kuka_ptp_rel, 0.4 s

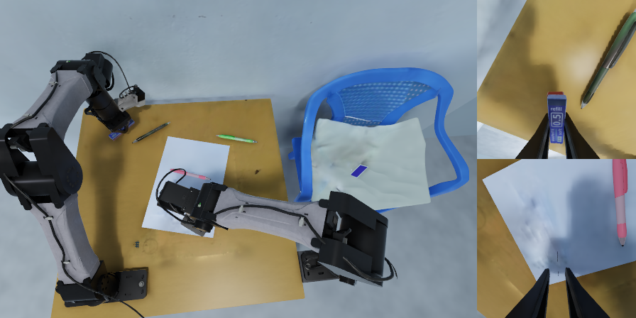R joints 66 112 79 -44 2 9, 166 63 41, 11 18 -98, 83 -55 0, 25. L joints -1 136 117 -72 1 44, 456 301 37, -2 0 -100, -72 -70 1, 20. Camera 59 -4 729, 36 -8 -93, -9 -99 5

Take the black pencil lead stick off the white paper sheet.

R: PTP_REL {A1 0.13, A2 0.95, A3 -1.70, A4 2.83, A5 0.25, A6 0.60}
R: GRIP(25.4)
L: PTP_REL {A1 0.01, A2 0.30, A3 -1.59, A4 1.83, A5 0.00, A6 0.00}
L: GRIP(7.8)
